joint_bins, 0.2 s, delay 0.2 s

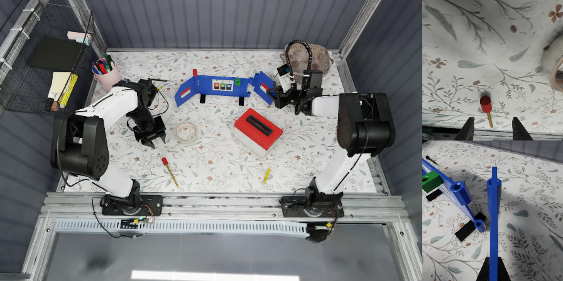R joints 2 102 49 15 -36 -16, 430 -192 84, 62 61 -49, 63 -76 -15, 4. L joints -11 87 58 -68 14 -34, 208 227 69, -17 -20 -97, 42 -90 11, 35. Camera -196 23 840, 47 2 -88, 1 -100 -1

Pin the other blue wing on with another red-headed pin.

128 128 127 130 129 130 0 128 128 129 127 127 128 101
